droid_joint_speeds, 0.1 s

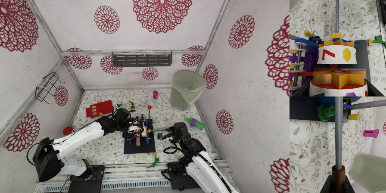R joints 21 35 29 -40 3 -75, 211 -234 148, 69 19 -70, 71 1 70, 16. L joints -48 83 62 -35 20 38, 203 -6 175, 12 -62 -77, -99 -1 -14, 72. Camera -116 -46 884, 65 -3 -76, -4 -100 0

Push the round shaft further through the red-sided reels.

[0.00, 0.00, 0.00, 0.00, 0.00, 0.00, 1.00, 0.00, 0.04, -0.13, 0.17, 0.00, 0.00, 0.27]
